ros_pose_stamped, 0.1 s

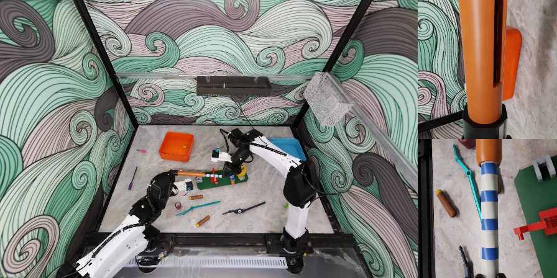R 258 -19 162, -31 53 -79, 91 -6 -40, 12. L 263 230 158, 91 -6 -41, -41 3 -91, 26. Camera -135 54 887, 65 0 -76, 1 -100 1
right_pose: {position: {x: 0.2576, y: -0.0186, z: 0.1623}, orientation: {x: -0.726, y: -0.605, z: -0.054, w: 0.322}}
right_gripper: {position: 0.0116}
left_pose: {position: {x: 0.2626, y: 0.2304, z: 0.1583}, orientation: {x: -0.572, y: 0.616, z: -0.396, w: 0.370}}
left_gripper: {position: 0.0257}

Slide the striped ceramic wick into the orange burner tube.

right_pose: {position: {x: 0.2611, y: -0.0123, z: 0.1603}, orientation: {x: -0.729, y: -0.609, z: -0.052, w: 0.308}}
right_gripper: {position: 0.0082}
left_pose: {position: {x: 0.2628, y: 0.2306, z: 0.1585}, orientation: {x: -0.572, y: 0.616, z: -0.396, w: 0.370}}
left_gripper: {position: 0.0000}
